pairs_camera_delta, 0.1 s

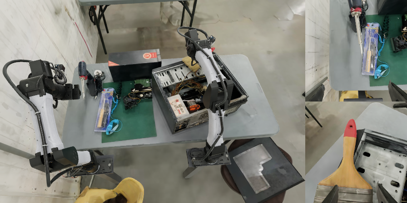R 286 -257 1019, 49 -8 87, 67 67 -31, 51. L -381 -34 800, -2 4 100, 100 -6 2, 92. Camera 979, -1 -50 -87

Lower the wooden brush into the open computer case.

R: position x=+11 y=-21 z=+4 rotation rx=+1.0 ry=+1.9 rz=-3.6 grip=+1 | L: position x=+0 y=+0 z=+0 rotation rx=+0.1 ry=+0.0 rz=+0.0
